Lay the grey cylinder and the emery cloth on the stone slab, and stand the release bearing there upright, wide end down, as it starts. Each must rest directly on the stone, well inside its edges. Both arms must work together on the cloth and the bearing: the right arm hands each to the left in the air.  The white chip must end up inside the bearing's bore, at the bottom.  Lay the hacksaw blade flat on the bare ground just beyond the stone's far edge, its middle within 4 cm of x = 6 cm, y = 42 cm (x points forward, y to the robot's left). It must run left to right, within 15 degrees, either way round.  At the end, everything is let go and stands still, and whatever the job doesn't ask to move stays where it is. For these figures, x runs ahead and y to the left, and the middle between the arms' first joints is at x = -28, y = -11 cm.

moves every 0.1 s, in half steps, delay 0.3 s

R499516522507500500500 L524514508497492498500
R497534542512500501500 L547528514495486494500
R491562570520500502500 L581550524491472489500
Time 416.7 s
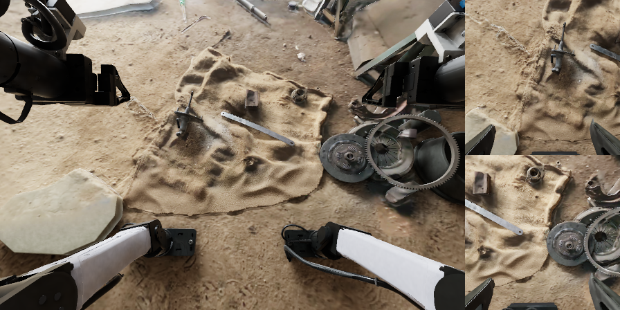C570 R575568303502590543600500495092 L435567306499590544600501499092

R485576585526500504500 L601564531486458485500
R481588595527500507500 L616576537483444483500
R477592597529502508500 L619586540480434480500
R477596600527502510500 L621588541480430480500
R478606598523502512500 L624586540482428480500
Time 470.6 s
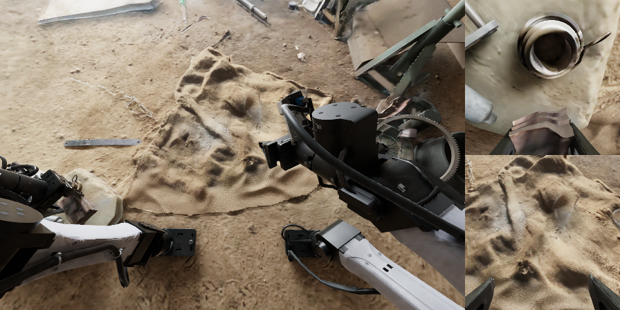C570 R527597299468566568590499543091 L386626261508599489560504580047

R502492494 L505520496500500493490
R501490496 L502514497500500493490
R501492496 L502512497500500493490
R499490494 L502512497500500493490
R500492493 L502512497500500493490
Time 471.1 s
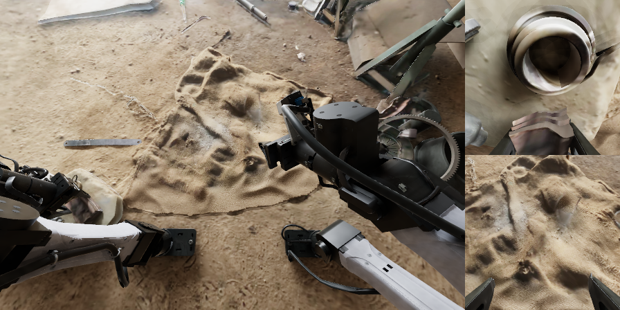C570 R527597299467566568590499544091 L386630260509599489560503580047

R502492494 L502512497500500493490
R501492496 L502512497500500493490
R499492494 L501508498
R499492494 L501508498
R501492496 L501508498
R501492496 L501508498
R499492494 L501508498
R499492494 L501508498
R501492496 L501508498
R501492496 L501508498
R499492494 L501508498
R499492494 L501508498
R501492496 L501508498500500497514
R501492496 L501508498500500497514
R501492496 L501506498500500497509
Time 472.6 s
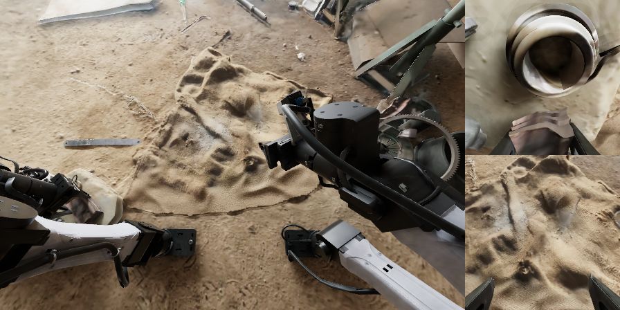C570 R527597298467566568590499544091 L386631260510599490560502580047

R499492494
R499492494
R501492496
R502492494 L497480500
R499492494 L496458502
R499492494 L487420508
R501492496 L477390515504500508500
R501492496 L503398547508496513500
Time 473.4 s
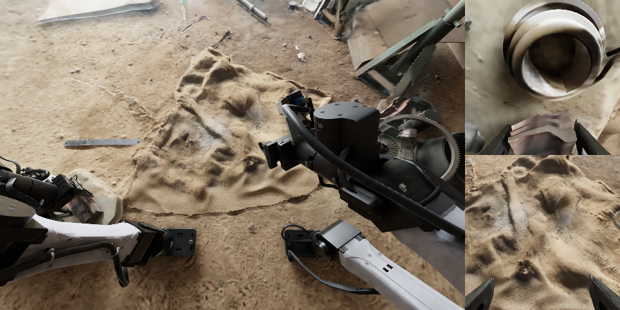C570 R527597298467566568590499544091 L387631259514598488560501580060

R499492494 L536416576513490517500
R499492494 L580446605514484518500
R501492496 L602468621517478517500
R499492494 L627490614514474508500
R499492494 L636504606510470503500
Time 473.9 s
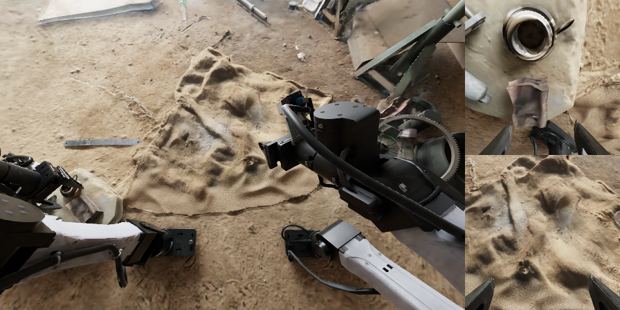C570 R527597298467566568590499544091 L392616268510599489562502579060

R499492494 L641510592507470497495
R501492496 L644512584506472495495
R501492496 L648514572504474491495
R501492496 L650518566502478487495
R501492496 L654524560498482482495
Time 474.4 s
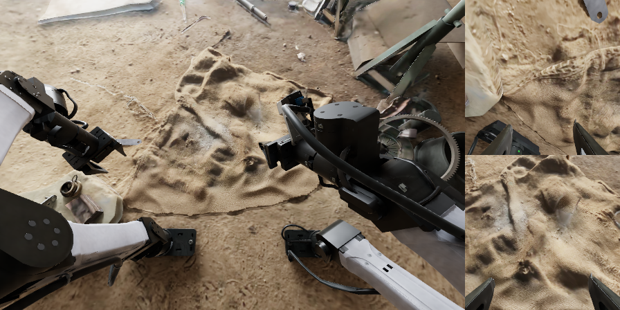C570 R527597298467566568590499544091 L419618290507600494559501581056

R501492496 L656530554494486478495
R501494496 L657528552493488475495
R500494497 L658522558495490476495
R500494497 L643516559498492479495
R500494497 L628516555500492480495
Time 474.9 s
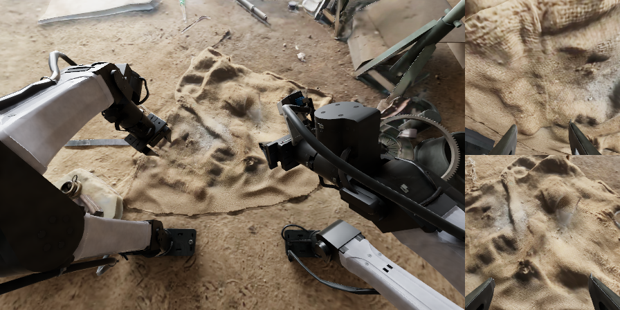C570 R527597298467566568590499545091 L450625302516598491558498581047

R500494497 L596524542500490483495
R500494497 L575532532501492486495
R500494497 L539538521500494493495
R501496496 L513544512500496500495
R500496497 L503532502499496502495
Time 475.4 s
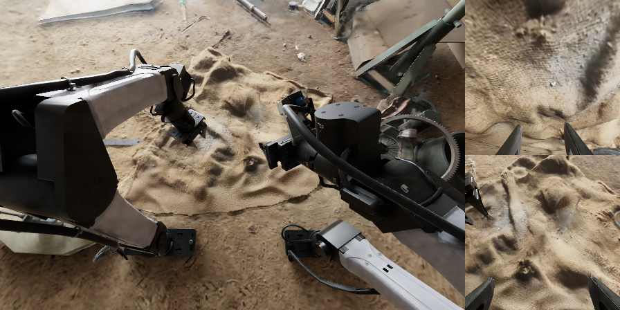C570 R527597298467566568590499545091 L472633311525596491557493582038

L502518494496498502495
L502506497499498502495
L503502500499498502495
L501502498499498502495
L502502497499498502495
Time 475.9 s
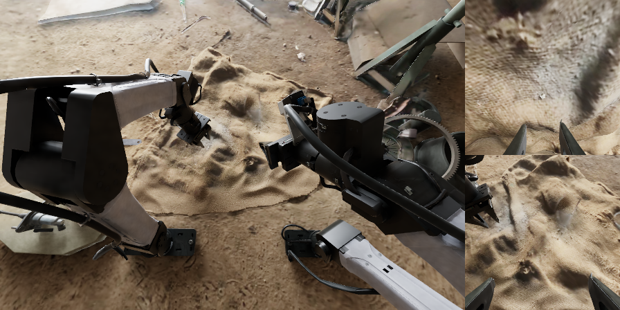C570 R527596298466565568589500545091 L474638313526596491557492582028

hold
hold
hold
hold
hold
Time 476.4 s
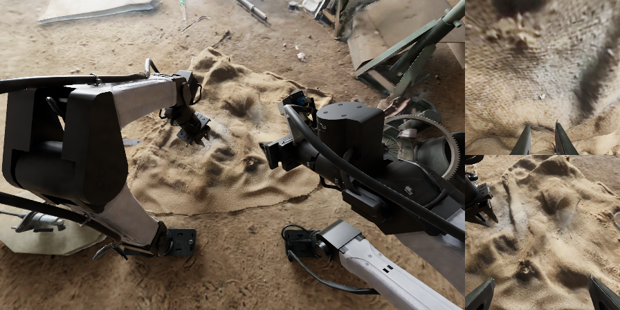C570 R527596298466565568589500545091 L474638313526596491557492582022

hold
hold
hold
hold
hold
hold
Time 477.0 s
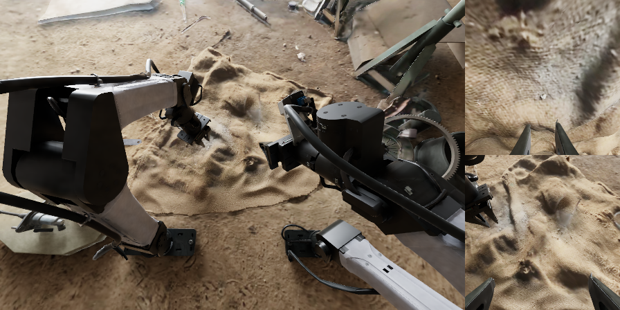C570 R527596298466565568589500545091 L474639313526596491556493583022

L503516502
L505530504503502500500
L504538498
L502538494
L501532496
L500530497
L500528497
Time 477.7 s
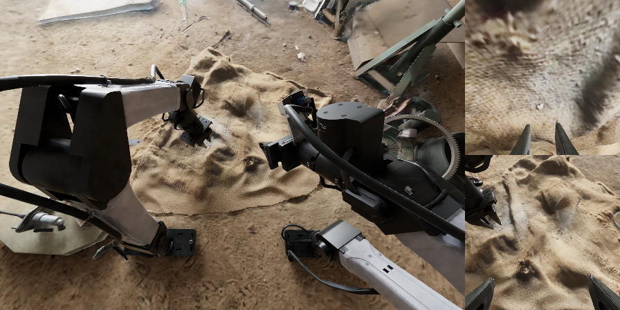C570 R527596298466565568589500545091 L475644313526596493556491582022

L500528497
L500518497
L498514496
L499514494
L498514496
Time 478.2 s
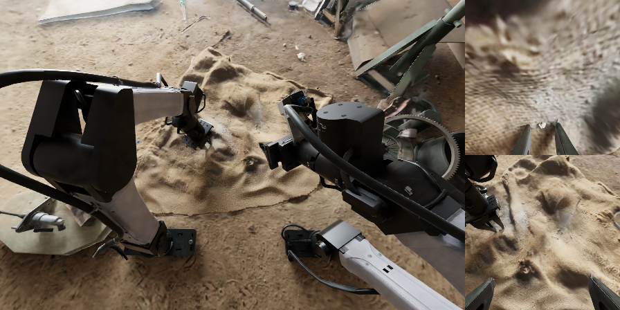C570 R527596298466565568589500545091 L475648314526596493557491582022

L499514494
L499514494
L498514496
L498514496
L499514494
L499514494
L499514494
L499514494
L499514494
L499514494499500502495
L499514494499500502495
L499514494499500502495
L501512496499500502495
L502512497500500500495
L502512497498500499495
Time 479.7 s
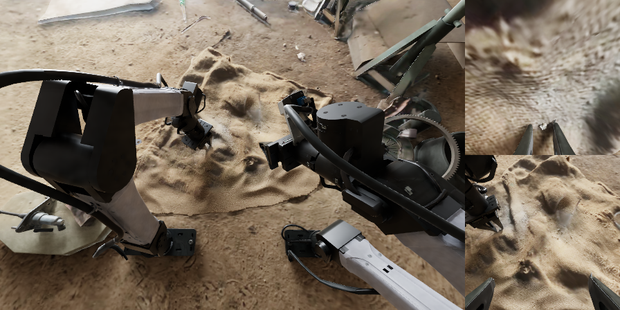C570 R527596298466565568589500545091 L475648313525597493556491582017

L502512497498500499495
L504510498498500499495
L505510496497500498495
L505510496497500498495
L505510496497502498495
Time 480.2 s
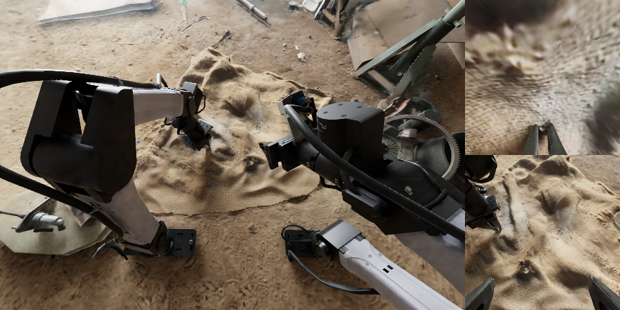C570 R527596298466565568589500545091 L474649314524597494556491582006

L506508495497502498495
L504510495497500498508
L504510495
L505510494
L505510494
L506508495
L505508494
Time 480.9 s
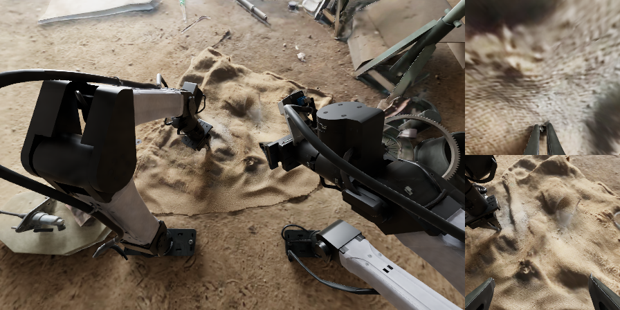C570 R527596298466565568589500545091 L474649314524597494556491582006

L505508496
L504508495
L504508495
L506508495
L505508496
L505508494
L505508494
L504508495
L509490504504502495500
L512472514510502493500
L513432517510502493500
L514394518510502493500
L497348518514500495500
L479322522520498497500
L430348501522496504500
L385384488522494511500
L350424468518494520500
L341446454514498525500
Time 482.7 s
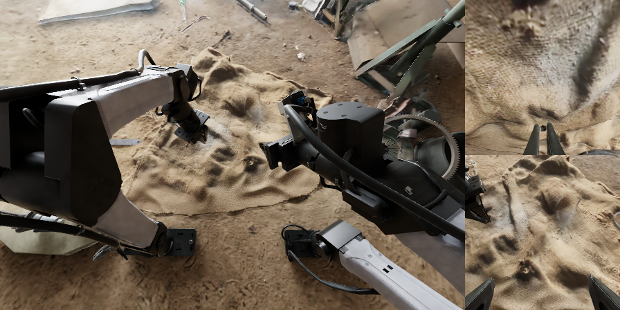C570 R527596298466565568589500545091 L472626312524597495555490583006

L337458442511500525500
L335462438510502527500
L336464436507504527500
L340466431506506526500
L341470427502508524500
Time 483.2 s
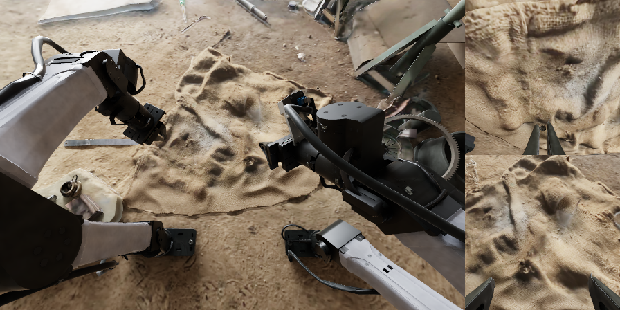C570 R527596298466565568589500545091 L439615303512599505546490588006

L343472423501510523500
L347476421499512519500
L347476424498512516500
L350480428496514512500
L357490428493516507500
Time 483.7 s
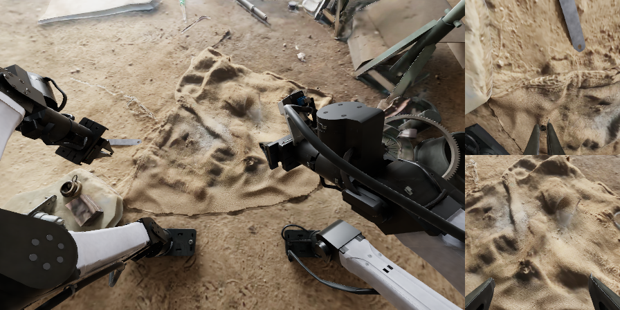C570 R527596298466565568589500545091 L406612288499600506541495591006

L383502440494516505500
L405508454496516505500
L437520471498514506500
L451530486500512507500
L473538493499510504500
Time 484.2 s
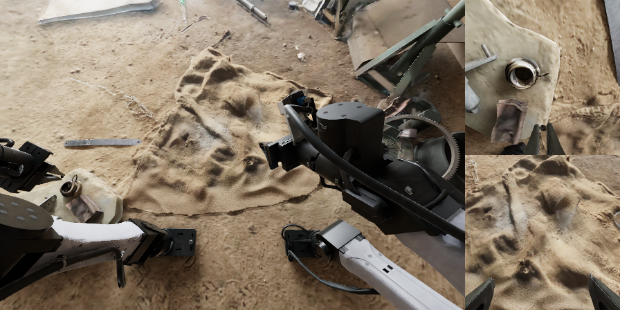C570 R527596298466565568589500545091 L380614274497600501541500591006

L491550489498506499500
L499536487
L498516489
L496502492
L493500493
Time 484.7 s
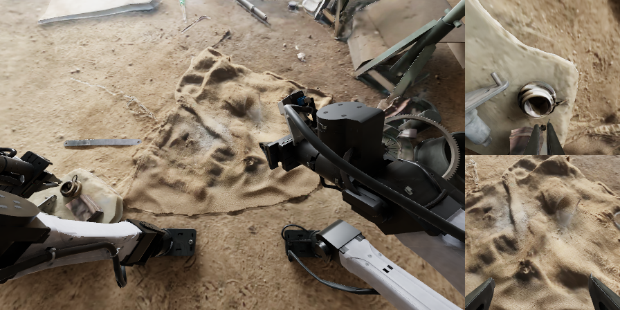C570 R527596298466565568589500545091 L374622273494600501545501589006

L495500494
L495498494
L495498494
L495498494
L495498494
L495498494
L496498495
L497500498
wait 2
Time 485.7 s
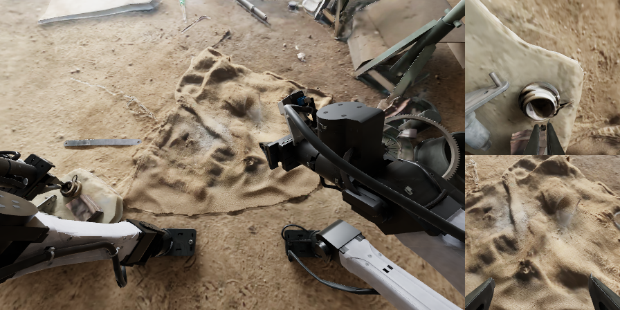C570 R527596298466565568589500545091 L374623272494600501546501589006

L495510496
L494520495
L497528493500498497500
L502528494
L502526497
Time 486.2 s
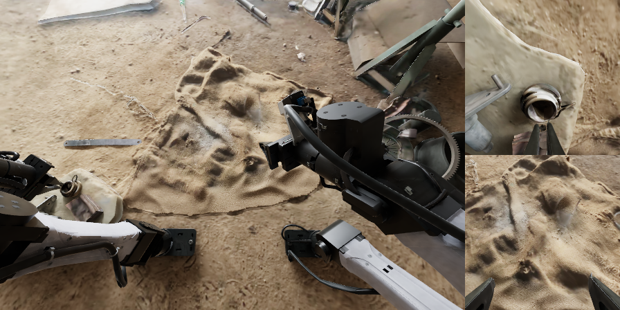C570 R527596298466565568589500545091 L373623272493600502546501589006

L503526500
L503518500
L504510498
L503504500
hold
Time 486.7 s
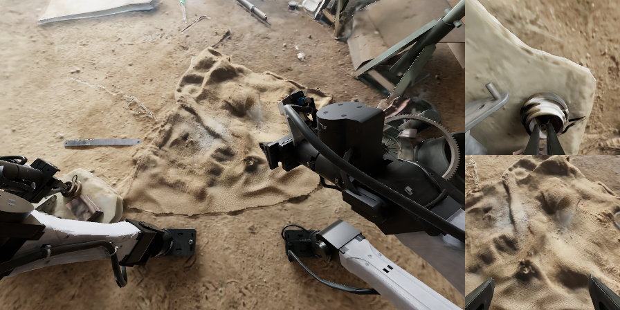C570 R527596298466565568589500545091 L373629271494600501545501589006

hold
L503502500500500500514
L503502500500500500509
hold
hold
hold
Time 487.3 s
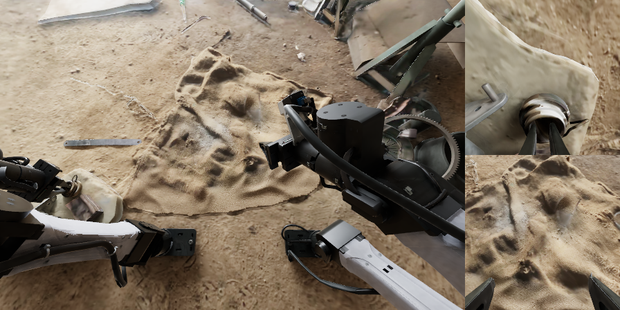C570 R527596298466565568589500545091 L373629271494600502545501589017

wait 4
L492482504501500506500
L483466510505500511500
L480432510506500512500
L477398511508500513500
L476370512509500519505
L480364510510500520505
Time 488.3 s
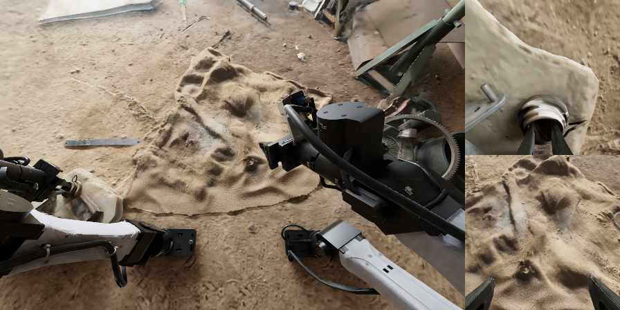C570 R527596298466565568589500545091 L373628271495600501545501589015

L496384502511500523519
L506404499512500524516
L516422492512500524524
L524436488512500524518
L531450485511500523525
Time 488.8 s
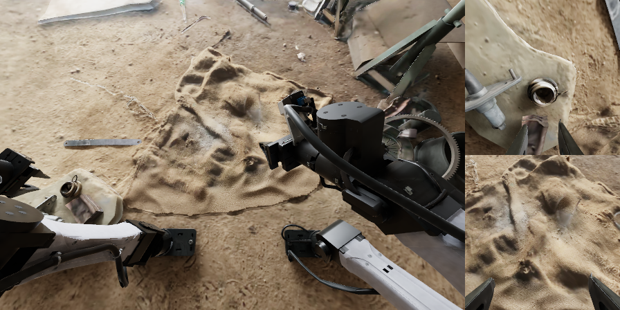C570 R527596298466565568589500545091 L373608271487599505545501589035

L529456487512500521518
L527458487510500520523
L525460489510500520515
L519466491508500516515
L515470493507500515508
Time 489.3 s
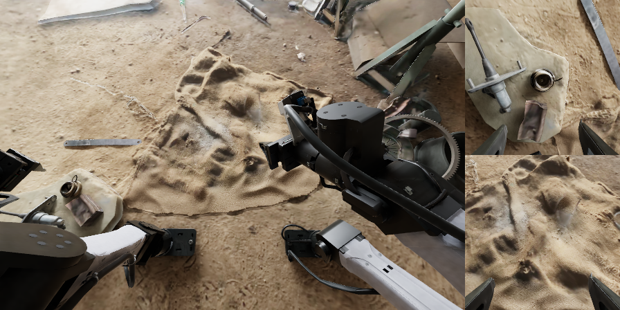C570 R527596298466565568589500545091 L379599268473596512545501589077

L507480497504500508500
L501486498503498507500
L499490502
L499490502
L497488500
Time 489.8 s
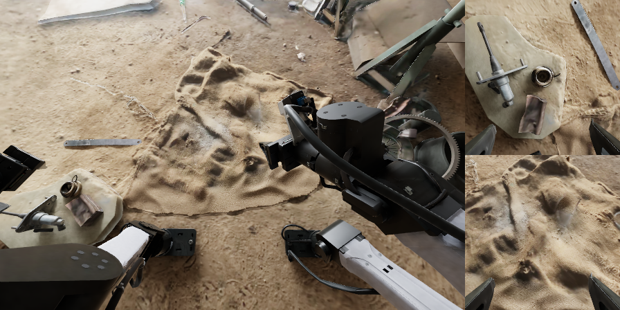C570 R527596298466565568589500545091 L382595267467593516545501589091

L497488500
L499488502
L499488502
L499488502
L498488503
L496488502
L499490502
L499490502
L499490502
L498490503
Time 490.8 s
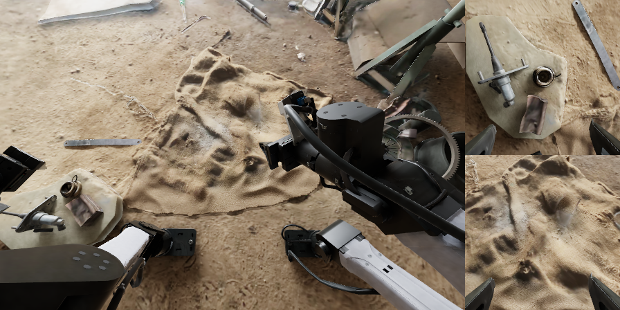C570 R527596298466565568589500545091 L382594266466593515544502590091

L498492503
L499492502
L499492502
L499492502
L499492502
L499492502
L499492502
L499494502
L499496502
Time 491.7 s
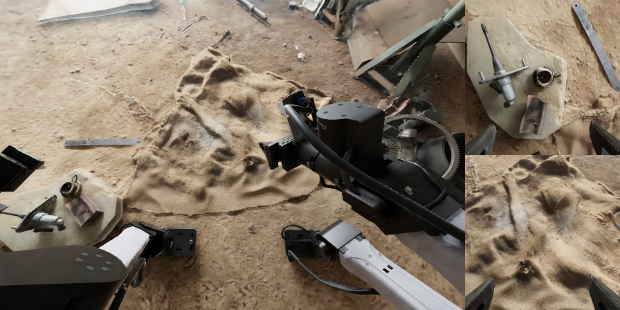C570 R527596298466565568589500545091 L382594266466593516544501590091

done
